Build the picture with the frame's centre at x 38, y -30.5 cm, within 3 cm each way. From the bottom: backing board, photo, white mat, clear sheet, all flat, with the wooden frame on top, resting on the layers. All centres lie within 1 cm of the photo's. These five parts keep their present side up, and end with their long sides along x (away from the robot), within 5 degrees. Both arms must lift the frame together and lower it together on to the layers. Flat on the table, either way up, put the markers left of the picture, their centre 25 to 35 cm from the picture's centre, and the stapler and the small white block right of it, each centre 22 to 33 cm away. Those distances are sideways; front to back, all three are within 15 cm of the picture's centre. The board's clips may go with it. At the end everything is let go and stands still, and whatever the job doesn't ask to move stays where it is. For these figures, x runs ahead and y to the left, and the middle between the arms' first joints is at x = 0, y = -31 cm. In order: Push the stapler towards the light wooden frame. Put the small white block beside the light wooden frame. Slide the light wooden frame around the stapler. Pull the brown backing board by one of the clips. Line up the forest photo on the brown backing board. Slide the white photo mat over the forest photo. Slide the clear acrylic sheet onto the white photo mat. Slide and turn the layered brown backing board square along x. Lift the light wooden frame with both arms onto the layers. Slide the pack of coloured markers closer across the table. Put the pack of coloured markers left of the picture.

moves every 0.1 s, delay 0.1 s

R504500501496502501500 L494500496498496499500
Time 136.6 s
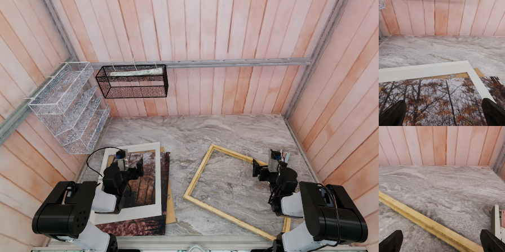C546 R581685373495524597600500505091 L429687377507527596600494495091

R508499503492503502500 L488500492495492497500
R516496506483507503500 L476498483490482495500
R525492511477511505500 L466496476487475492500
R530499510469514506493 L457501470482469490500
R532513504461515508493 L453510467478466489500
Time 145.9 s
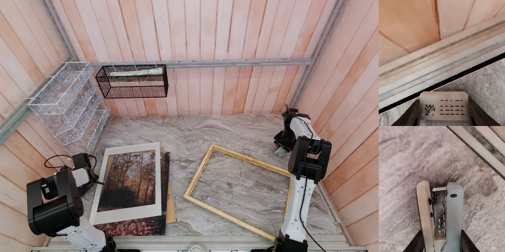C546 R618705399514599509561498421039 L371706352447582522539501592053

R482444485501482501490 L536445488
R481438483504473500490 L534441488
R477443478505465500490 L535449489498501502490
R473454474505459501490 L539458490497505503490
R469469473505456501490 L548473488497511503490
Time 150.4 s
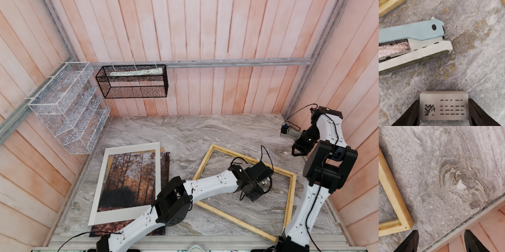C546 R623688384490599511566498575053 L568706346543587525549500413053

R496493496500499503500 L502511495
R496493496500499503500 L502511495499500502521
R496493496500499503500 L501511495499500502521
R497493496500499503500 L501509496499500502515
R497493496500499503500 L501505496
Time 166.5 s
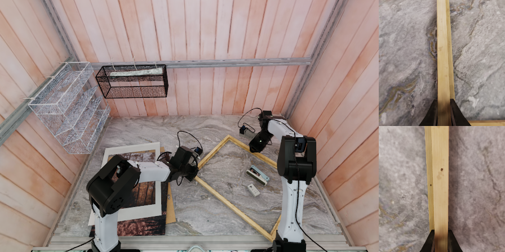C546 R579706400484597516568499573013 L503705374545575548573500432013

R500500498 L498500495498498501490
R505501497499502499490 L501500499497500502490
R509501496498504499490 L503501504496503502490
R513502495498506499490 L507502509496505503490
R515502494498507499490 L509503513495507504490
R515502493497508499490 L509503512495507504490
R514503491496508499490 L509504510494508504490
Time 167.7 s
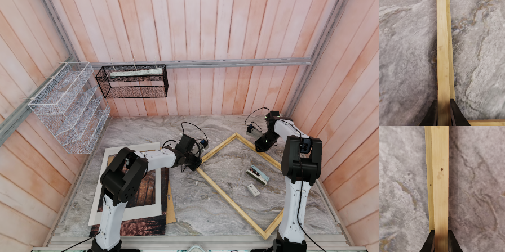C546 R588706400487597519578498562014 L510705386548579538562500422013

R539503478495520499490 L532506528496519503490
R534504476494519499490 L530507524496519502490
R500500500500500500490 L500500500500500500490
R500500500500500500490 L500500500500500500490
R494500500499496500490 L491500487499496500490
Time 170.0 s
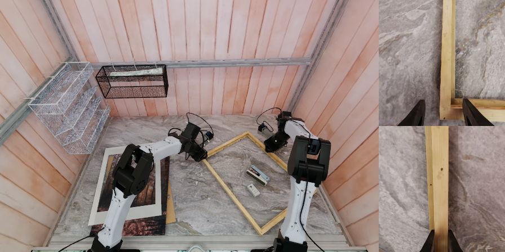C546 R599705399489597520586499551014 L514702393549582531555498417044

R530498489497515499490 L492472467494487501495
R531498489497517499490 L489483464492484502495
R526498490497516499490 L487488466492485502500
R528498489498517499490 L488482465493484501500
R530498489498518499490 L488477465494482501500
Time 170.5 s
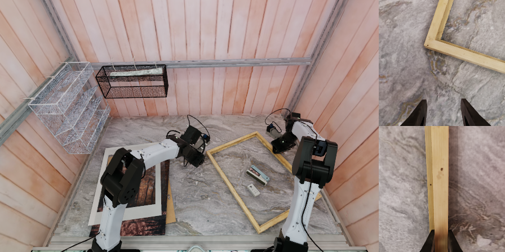C546 R608705397491598520591500542014 L508697381538588530569494428040

R527498490498516499490 L489478470495484500500
R529497489498517500490 L488479467494483501495
R530497488499518500490 L486483464493482501495
R525497490499516500490 L486486467493484502500
R527497489499517500490 L485485463492483502500
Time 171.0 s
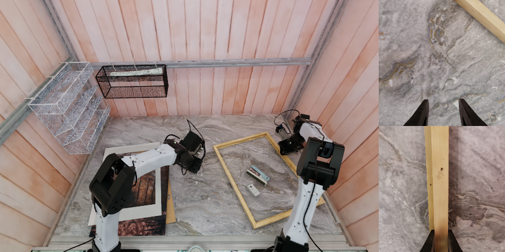C546 R618705394495598520596500528014 L502694367527592528584492446036

R527497489499518500490 L484485462492481502500
R523497490499516500490 L485487465493483502500
R526497489500518500490 L484487463492483503494
R527497488500518500490 L482488461491481503494
R524497490500517500490 L483489464492483503500
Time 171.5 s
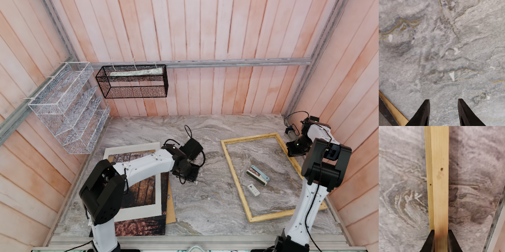C546 R626705391498598519599500514013 L497692355518596523593491465032

R520498491500515500490 L481489460491482503500
R516499493500513500490 L480489458490481504500
R512500494500511500490 L482490463491484503500
R509500495500509500490 L480491460490483504495
R508501496500508500490 L479491457490481505495
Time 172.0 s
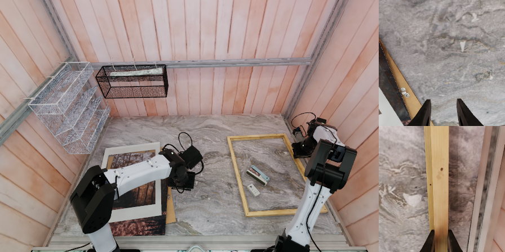C546 R632705388500598519600500504013 L491691343509598516599493486029

R506501496500507500490 L481492461491484504500
R505501496500507500490 L480492458490482504500
R505502496500507500490 L478493457489481504500
R505502495500507500490 L481494460489483504500
R505502495500507500490 L483501463490486504495
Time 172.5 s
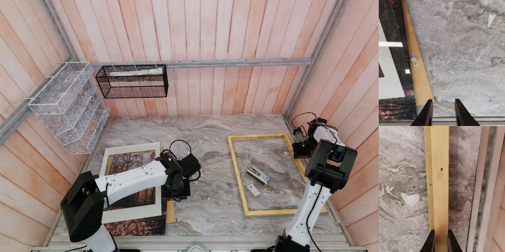C546 R632705388500598519600500503013 L485691331502600508600497508026

R505502495500507500490 L486507469491489503495
R505501495499507500490 L487510471492491502500
R505501495499507500490 L491508475494493501500
R505500495499506500490 L496502482496495499500
R504500495499505500490 L499501486497497498500
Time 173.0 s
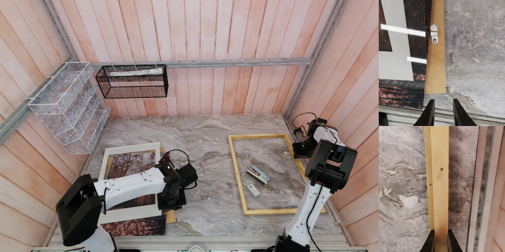C546 R632706388500598520600500501014 L479695322496600500598504520021

R504500495499505500490 L500501489498498498500
R504500495499505500490 L499503489
R504500495499505500490 L499503489
R504500495499505500490 L500502489
R504500495499505500490 L500502489
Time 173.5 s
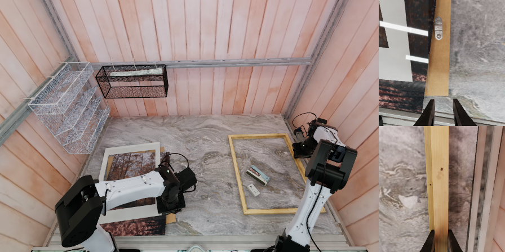C546 R633706388500598520600499501013 L478699321497600500597503523021

R503500496499504500490 L500500490
R503500496499503500490 L500497491
R503500496500503500490 L501495492
R503500496500503500490 L500494492
R503500496499503500490 L500494491
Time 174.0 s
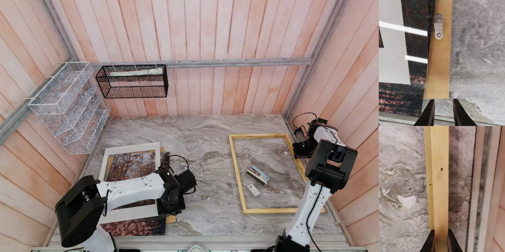C546 R633706388500598520600499500014 L478701320497600500597503523021

R502500495499503500490 L499494491
R503500495499503500490 L499494491497500500500
R503500495499503500490 L499494491497500500500
R503500495499503500490 L499494491497500500500
R503500495499503500490 L499494491497501500500
R503500496499503500490 L499494491497501500500
R503500496499503500490 L499494492
R503500496500503500490 L499494493
R503500496500503500490 L499494493
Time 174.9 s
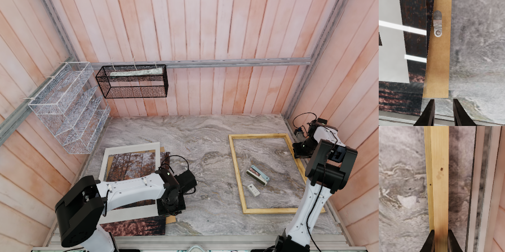C546 R633706388500598520600499500014 L479701319497600499597503523021

R503500496499503500490 L499494495
R503500495499503500490 L499495496
R503500495499503500490 L500495497
R503500496499503500490 L500495497
R503500496499503500490 L500496497
R503500496499503500490 L500496497
R503500496500503500490 L500496497
R503500496500503500490 L500495497
R503500496500503500490 L500496497
R502500495499503500490 L500496498
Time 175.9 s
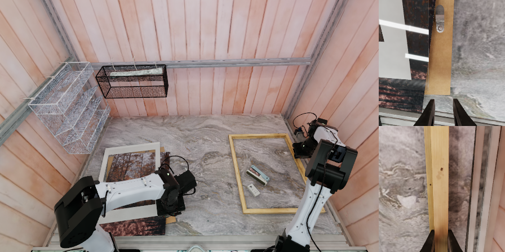C546 R633706388501598520600499500014 L478700318497600498597503523021

R502500495499503500490 L500496499
R501500496 L500497498
R501500497 L500497499
R500500497 L501497499
R501500498499502500537 L500501499
R501500497499502500537 L500505499
R499500498500501501527 L499512499
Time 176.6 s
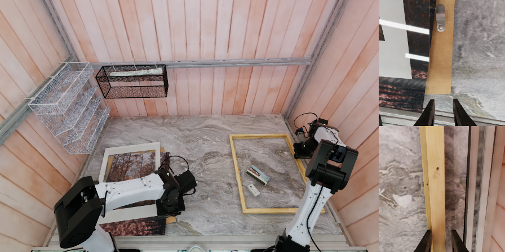C546 R634706387502598519600499497036 L478700318497600498597503523021

R496498502 L498519499499499500500
R496485508503497499500 L496521501
R497474510503497499500 L497519504498499501500
R495459511504497499500 L497515507
R493446514505497499500 L496512511
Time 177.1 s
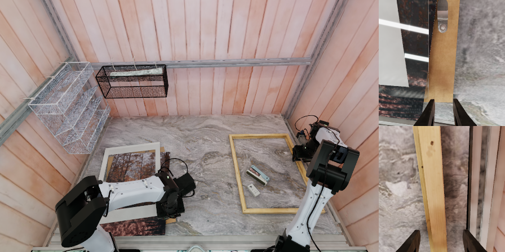C546 R633706384499599514600501494050 L478704318498600498597503523021

R492453512505497499500 L496509509499501501500
R478457510503497501509 L496507509
R465461508501498504509 L497506509500502501500
R458459511501498504505 L496505511
R451462513502498505510 L497505512
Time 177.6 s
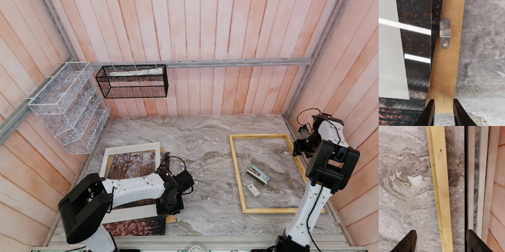C546 R630696384497599511600504491058 L477706321498600498597503524021

R447469511502499506510 L497504513
R445474509501501507505 L498503514
R456474509503500506500 L499502512
R456475510504501506510 L499502512501501501500
R454474510504501507510 L498502512
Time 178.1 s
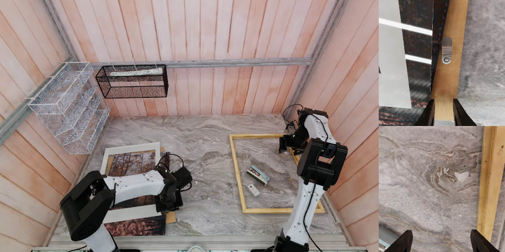C546 R614693385491600504599509488070 L476706324498600498597503524021

R448475511504501507505 L498502514
R453476511505499507500 L498503514
R452476511505500507510 L498503514
R455476510505500507510 L498503514
R456477509504500507505 L498502514
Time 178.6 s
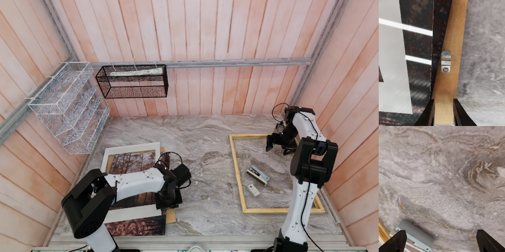C546 R600692386485599500597515483085 L475706327498600498597503524021

R458477509505500507500 L497502513
R464477509505499507500 L496502515
R469478510506499506500 L495503517
R477478510507498505500 L496503515
R482480510507497504500 L496503514
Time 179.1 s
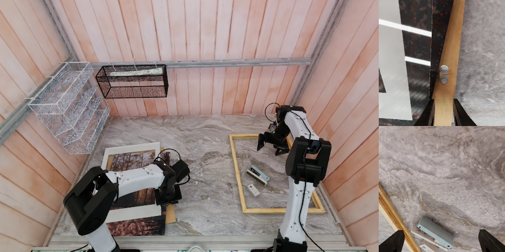C546 R590691386480598497596519479087 L475706331499600498597502525021

R485480510508496503500 L496503513
R486480510508496503500 L495503514
R486480510508496503500 L495503512
R486480510508496503500 L495503511
R486480510508495502500 L495503511
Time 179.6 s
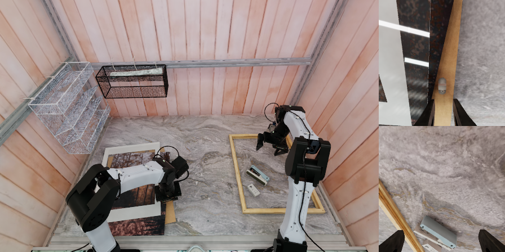C546 R589691386479598497595520477087 L474706335499600498597501524021

R487480510508495502500 L495503511
R487480510508495502500 L495503509
R487481510508495502500 L495503507500501503500
R487480511508495502500 L495503505500501503500
R487480511508495502500 L495503505500501503500
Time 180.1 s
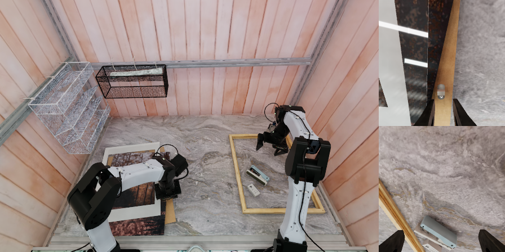C546 R589691386479598497595520477087 L474706337499600499597501524021

R487481511508495502500 L495503505
R487482510508495502500 L495503505
R487482510508495502500 L495503505
R487482510508495502500 L495503505
R487482510508495502500 L495503504500500503494
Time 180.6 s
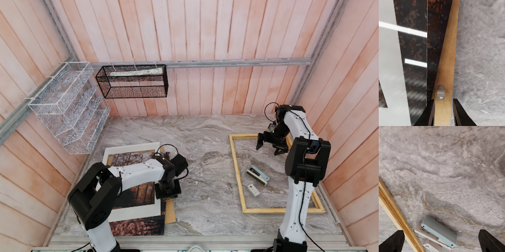C546 R589690387479598497595520477087 L474706337499600499597501524021

R487482510508495502500 L496503502500500502494
R487482510508495502500 L497501501500500501490
R488483509508496502500 L499500500500500501491
R492485508507497502500 L499500500500500501493
R497490506505498501500 L500501499500500501495
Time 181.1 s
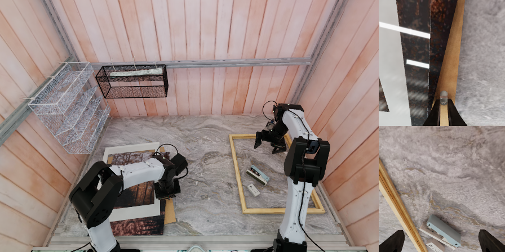C546 R586688388478598500596522480087 L473707338497600499597503524008

R500496505503498501500 L500500499500500500495
R500499504 L500500499500500500495
R500499504 L500501499500500500504
R501500504
R501500504
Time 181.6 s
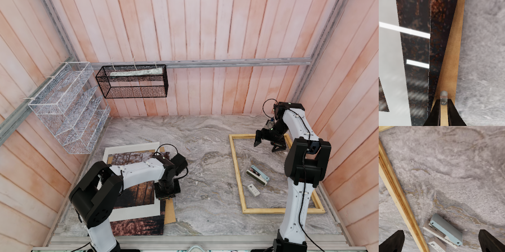C546 R586686388477597502595523480087 L473707338497600499597503524007

R501500503
R501501503
R501501503
R501501503
R501501503
R501501503
R501501503
R501501503
R501501502
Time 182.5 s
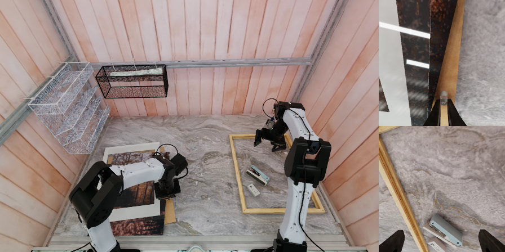C546 R585686389477597503596523482087 L473707338497600499597503524008

R500502501
R500502500
R500502500
R501502500
R501502500
R501503500
R500503500
R500503499
R500503499
R500503499
R500503499
R500503499
R501503499
R501503499 L501500503501500500500
R500503499 L503499505503500499500
R500503499 L506498512504498498500
R500503499 L508497519505496497500
R500503499 L510497526504495497500
R500503499 L512497533504493497500
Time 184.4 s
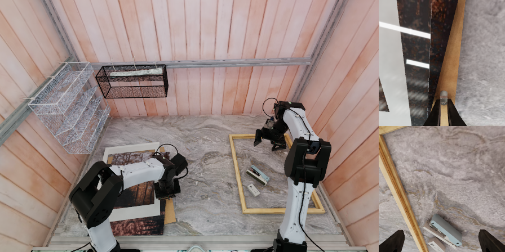C546 R585685389477597503596523483087 L473707338497600499597503524008

R500503499 L515497539504491497500
R500503499 L515500540504490497500
R500503499 L518499541503489497500
R500503499 L521501543503489497500
R500503499 L524503542502488497500
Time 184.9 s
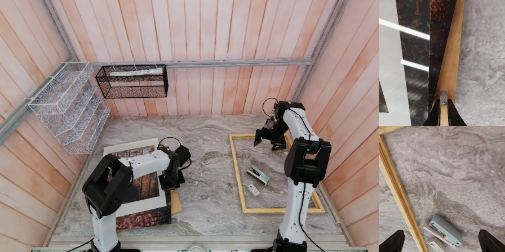C546 R585685389477597503596523483087 L478707350498600500594501534008

R500502500 L526506539501488497500
L530506534500488497500
L532508530499489496500
L536507523498490497500
L538505518497491497500
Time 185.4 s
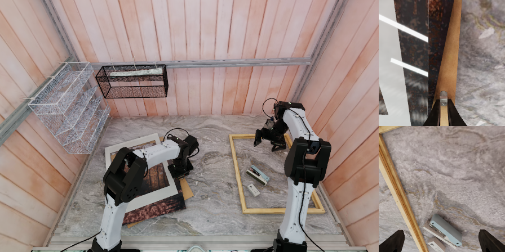C546 R585686389477597503596523483087 L487707364499600502589500546008

L543508511496492497500
L546510504495494497500
L547513496494495497500
L547515491493496497500
L545513485495498499500
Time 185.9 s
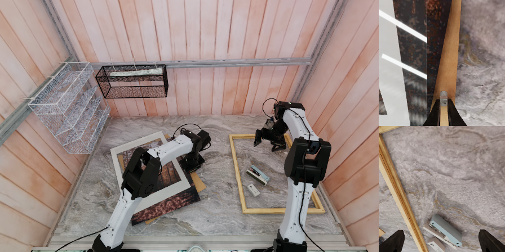C546 R585686389477597503596523483087 L500707370499600503585499553008

L551511480496498500500
L547511482497498500500
L536514477502500505500
L523513480506499508500
L517515487507499508500
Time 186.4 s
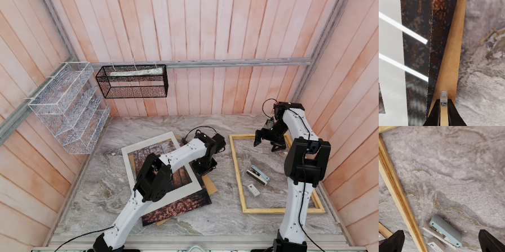C546 R585686389477597502596523483087 L513707367497600507584499554008

L515515490509499509500
L514515492509500509500
L512515494509500510500
L511515494510500510500
L510514494507500508500
